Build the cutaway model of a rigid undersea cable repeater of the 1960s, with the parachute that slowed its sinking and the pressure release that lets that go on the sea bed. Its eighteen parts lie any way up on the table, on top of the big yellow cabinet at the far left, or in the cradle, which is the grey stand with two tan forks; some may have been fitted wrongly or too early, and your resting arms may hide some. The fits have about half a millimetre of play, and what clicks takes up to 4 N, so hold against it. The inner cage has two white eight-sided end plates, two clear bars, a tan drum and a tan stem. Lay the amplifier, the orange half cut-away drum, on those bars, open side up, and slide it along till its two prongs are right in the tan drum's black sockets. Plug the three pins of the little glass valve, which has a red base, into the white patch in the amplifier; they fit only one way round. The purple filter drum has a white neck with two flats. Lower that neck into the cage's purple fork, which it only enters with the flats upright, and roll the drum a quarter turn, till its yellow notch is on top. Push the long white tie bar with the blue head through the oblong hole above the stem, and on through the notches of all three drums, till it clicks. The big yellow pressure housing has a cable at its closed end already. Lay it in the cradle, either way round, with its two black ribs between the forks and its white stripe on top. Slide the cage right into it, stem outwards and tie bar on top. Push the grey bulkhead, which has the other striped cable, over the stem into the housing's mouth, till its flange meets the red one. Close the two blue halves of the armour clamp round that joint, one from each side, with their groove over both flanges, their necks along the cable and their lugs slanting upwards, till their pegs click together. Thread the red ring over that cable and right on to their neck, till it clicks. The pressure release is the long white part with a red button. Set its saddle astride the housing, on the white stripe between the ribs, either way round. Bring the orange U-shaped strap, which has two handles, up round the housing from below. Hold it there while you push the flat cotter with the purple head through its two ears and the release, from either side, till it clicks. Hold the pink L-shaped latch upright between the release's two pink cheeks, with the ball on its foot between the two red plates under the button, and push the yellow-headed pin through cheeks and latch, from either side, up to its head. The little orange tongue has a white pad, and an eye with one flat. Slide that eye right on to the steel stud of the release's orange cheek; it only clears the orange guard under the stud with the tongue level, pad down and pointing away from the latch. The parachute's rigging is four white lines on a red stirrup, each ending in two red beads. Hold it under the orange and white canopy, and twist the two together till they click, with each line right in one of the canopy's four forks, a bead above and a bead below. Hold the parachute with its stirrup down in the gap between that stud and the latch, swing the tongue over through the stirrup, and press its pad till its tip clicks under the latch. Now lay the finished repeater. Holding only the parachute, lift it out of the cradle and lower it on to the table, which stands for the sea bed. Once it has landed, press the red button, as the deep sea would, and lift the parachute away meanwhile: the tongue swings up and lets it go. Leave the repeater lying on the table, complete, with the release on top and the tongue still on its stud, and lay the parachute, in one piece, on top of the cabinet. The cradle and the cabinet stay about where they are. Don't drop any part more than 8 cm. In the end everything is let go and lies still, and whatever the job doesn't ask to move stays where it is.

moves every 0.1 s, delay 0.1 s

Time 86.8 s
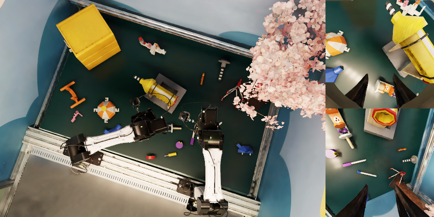C583 R545801282504594535533466588056 L477817292493585552591484538055

R460510504495497497500 L488474517494488487500
R460512501495497496500 L487474516494488487500
R461512499495497496500 L488474515494489487500
R461512498496497496500 L486474514495489487500
R462513497496497496500 L485474514495489486500
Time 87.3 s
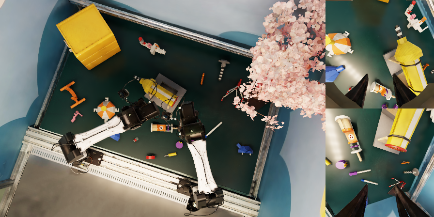C583 R527805284503595530523470593056 L470810300496589545581477554055

R462515495496497495500 L485473514496489486500
R462516494497497495495 L485472513496489485500
R462517492497497495495 L485471512497489485500
R463517491498497495500 L485471511497489485500
R464517491499497494500 L484474510498489485500
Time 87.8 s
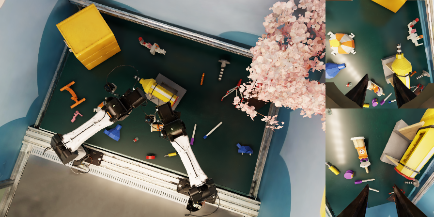C583 R509811282504597525513474596052 L460802306501592540567470568055

R464519490499497494500 L484478510498489485500
R465519490500497495500 L484481509498490485500
R465520489500497495500 L483490508498490485500
R466520487501497495500 L483497507499490485500
R467522486501497495500 L483504507499490485500
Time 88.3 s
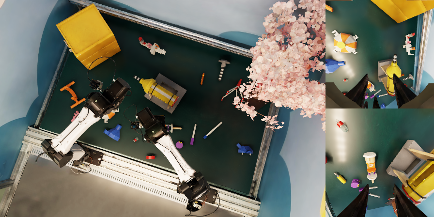C583 R495817278507597523504477597051 L451796311508592538552464577055

R467522484502496495500 L494501507500493488500
R469524482502496494500 L504497507502497490500
R470525480502496494500 L511494506503500493500
R473527477501497493500 L510495504503500494500
R475528475501497493500 L509495503503500495500
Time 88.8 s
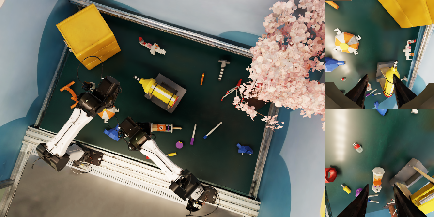C583 R479825270509596525493476597051 L444799311512592536541462583055

R479528475502497493500 L508495503502500496500
R487522481502498494500 L506495503502500497500
R492520484502499494500 L505496502
R495517487502500495500 L504497502
R496518486502499494500 L503498501
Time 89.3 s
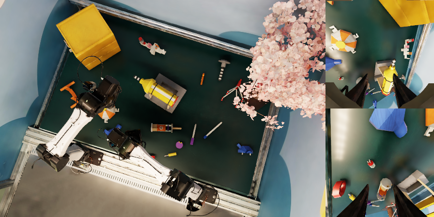C583 R469832262511596526486475596051 L446798312515591538539460583055

R496518485501499494500 L501498501
R498516486501499494500
R500515489501500495500
R502513490501500495500
R502513491501500495500
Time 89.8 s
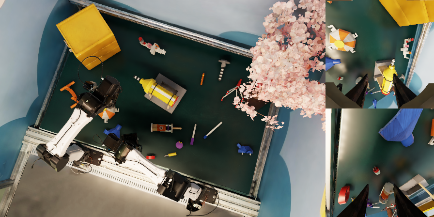C583 R465835259512595528483475595051 L446798312516591538539459583055

R502514490501499494500
R502514490501499494500
R504512492501500495500
R506510494501500495500
R507509495501501496500
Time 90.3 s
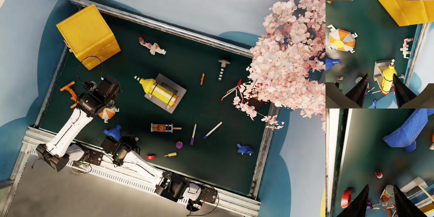C583 R463836257512595528482474595051 L446797312516591538539459582055

R508509495501501495500
R508509495500501495500
R508508496500500495500
R507508496500500496500
R506506497500500497500
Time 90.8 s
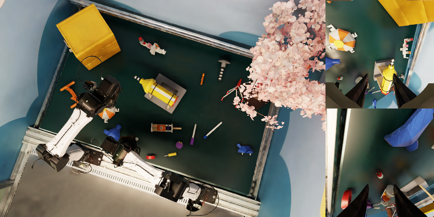C583 R463837256513595529482474595051 L447797313516591538539459582055

R503503498
hold
hold
hold
R509493506500506502500
R518486513501511504500
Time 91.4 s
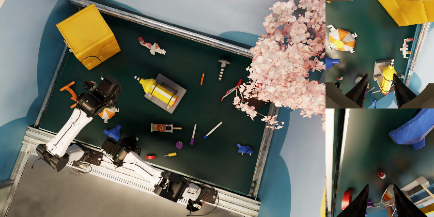C583 R465839256515594529482474595051 L447797313516591538539459582055

R527477518502517507500
R534468521503521509500
R525466516503516510500
R523464513504516511500 L507505493501508502500
R526466511503517511500 L514510486503515504500
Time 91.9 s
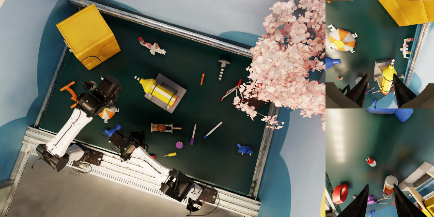C583 R474834262517594528501471596051 L447797312516591538539459582055

R521474506501514508500 L513510487503514504500
R526472508502516509500 L513514484504517505500
R529470508503518511500 L513514485505518506500
R535466507504521512500 L514517481506522507500
R539463509505523513500 L516518480507524508500
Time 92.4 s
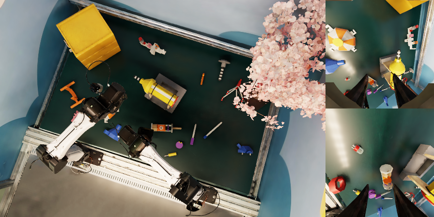C583 R484827265515595528522469593051 L452801306519591536557460572055

R538464507505523513500 L514518481509524508494
R537468503504523513500 L513518481509524508494
R537470501504523513500 L512518481510524507495
R537471499504523513500 L511517482510524507500
R537471497505523513500 L510517481510524507500
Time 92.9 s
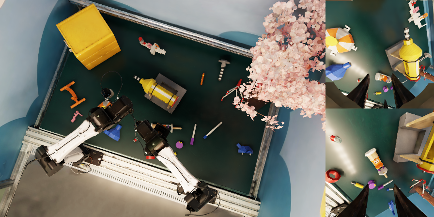C583 R500817268513595529552469580051 L458808295522591535580462547049

R536472495506523512500 L510517481510524507500
R536473493506523512500 L509518481510524507495
R535475492506523512500 L508518481510524506495
R535476491506523512500 L507518481511524506500
R534477489507523512500 L506518480511525506500
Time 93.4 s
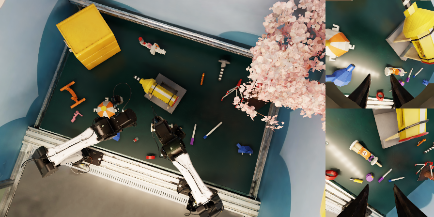C583 R516809267511594531576471559051 L462815285526590534593467517045

R533478487507522513500 L505518480511525506500
R532479486507522513500 L505518481511524505500
R531480485508522512500 L504518481511524505494
R529481484508522512500 L503519481512524505494
R528483482508522512500 L502519481512524505500
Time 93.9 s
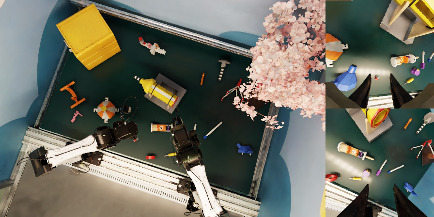C583 R529803263511593534591477535051 L463821276530590533595473486042

R528483482508523512500 L501519481512524504500
R518487487507516509500 L500518482512524504500
R507491493505509506500 L499518482512524504500
R500494498504503504500 L499518482512524504500
R499496500503502504500 L498519482512523503500
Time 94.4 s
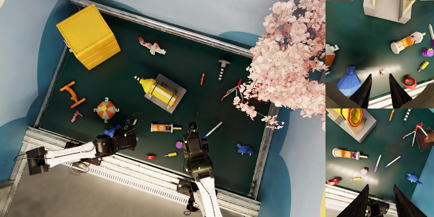C583 R538799257511592538598484510051 L463829265535588532586484451039

R499495500503501503500 L499513490510516502500
R499494501503501503500 L498512492509515501500
R499494501503501503500 L499510494509514500500
R500494501503500502500 L497512491509514501500
R500495501503500501500 L498510494507510501500
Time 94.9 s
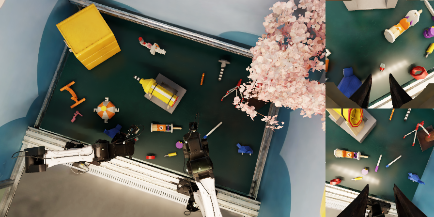C583 R538799256510592538599486509051 L462834259538587531572492432039

R500497502 L499508497506509500500
R500498503 L499508498506507500500
R500500503 L497509497506508500500
R500500502 L497509496506508500500
L497509496506508500500
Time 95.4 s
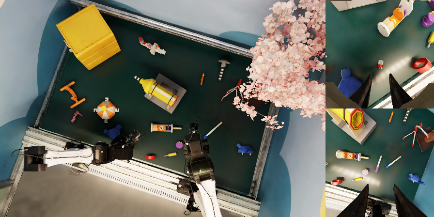C583 R538798257509591540599487508051 L461836256540587530564497423039

L497509496506508500500
L498507498505505500500
L499506501504503499500
L500504503503501499500
L499504503
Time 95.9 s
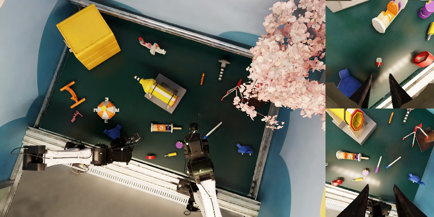C583 R538798257509591540599487508051 L460838254542586529558500418039

L499504503
L499504503
L499503503
L500501502
hold
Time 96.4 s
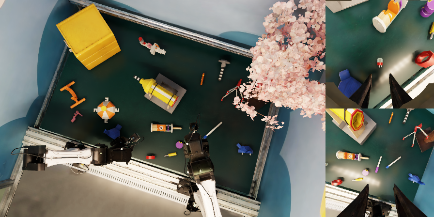C583 R538798257509591540599487508051 L460839254542585531557501418039

hold
hold
hold
hold
L503507504500500502500
L507511507499501503500
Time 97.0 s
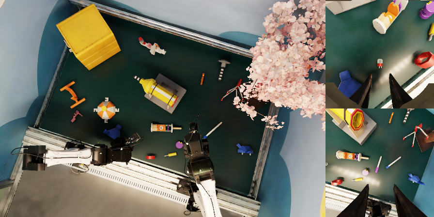C583 R538798257509591540599487509051 L460838254543585531557501418039

L507512506499501503500
L508512505499502502500
L510509501498503500500
L509510501498502501500
L508511500498502501500
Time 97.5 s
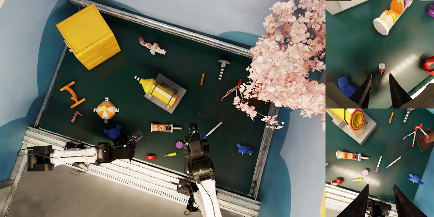C583 R538798257509591540599487509051 L462842257540586532557504418039

L507510500
L506508499
L505508500
L505509500
L504509499
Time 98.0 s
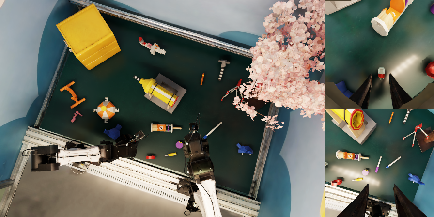C583 R538798257509591540599487509051 L464844258540586532556505418039

L503507498497501500500
L503505497497501500500
L502504497
L501504498
L500504498
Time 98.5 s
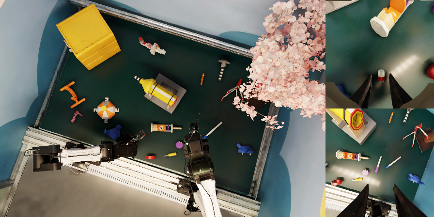C583 R538798257509591540599486509051 L465846259541585532556504417039

L500504498
L500503497
L500502498
hold
hold
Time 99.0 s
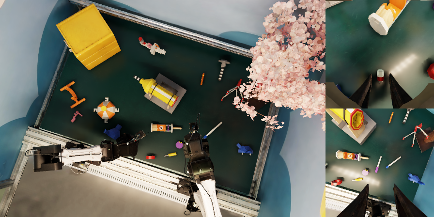C583 R538798257509591540599486509051 L465847258540587530556503417039

hold
L500500500500500500461
L500500500500500500461
L500500500500500500484
L500500500500500500487
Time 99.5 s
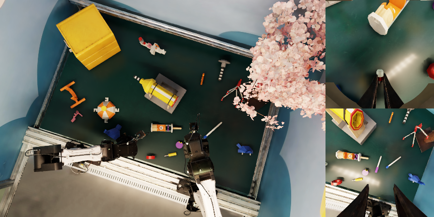C583 R538798257509591540599486509051 L465847258540587530556502417014

L500499500500500500487
L500499500500500500487
L500500500
hold
L500499500
L500500500
L501488500
L501477500
R494496504502492499500 L505472500500508503490
R488493508504484498500 L510470500499514504490
R483489512506478498500 L510478499499520507490
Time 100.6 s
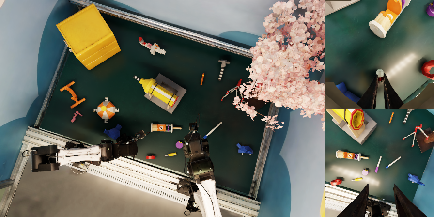C583 R538798257509591540598485511051 L466842258540587528553503415014

R479485515507474498500 L508486496499524509490
R475483516509472498494 L507492495498527509490
R474479517510471498494 L508493495498528509490
R473476517512471499495 L510490495498528506490
R473473517513471499500 L512487495498529504490
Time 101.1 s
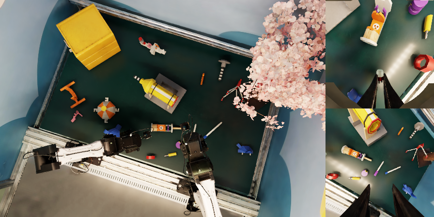C583 R534796260503589545592480534046 L470837260539590518533505406014

R472473517514471498500 L513486495497529503490
R472472516514471498500 L512486496497529502490
R472472516515471497495 L512486496497530500490
R473472515516472497495 L511485496497530499490
R472473514516472497500 L512484496496530498490
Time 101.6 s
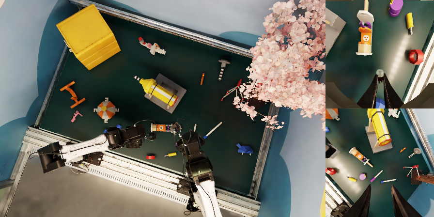C583 R527791266491584553574470560041 L475833261539592502499503400014

R472474514517472497500 L513483496496530496490
R472476513517472497500 L512482497496529494490
R472478512518472496500 L511482496496529493490
R471482510518473496495 L511480497497529492490
R472485508518473496495 L512479497497529491490
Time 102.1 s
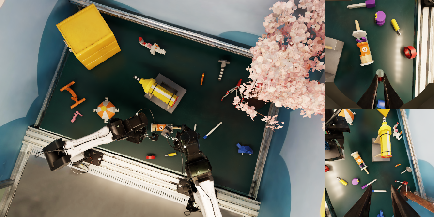C583 R520787270480577560551455574039 L479827264542590488468502405014

R472486508519473496495 L511478498497528489490
R473486508520474495500 L510478499497527488490
R472488507521474495500 L509477499497527486490
R472488506521474495500 L510476499497526485490
R472490505522474495500 L510475500497526484490
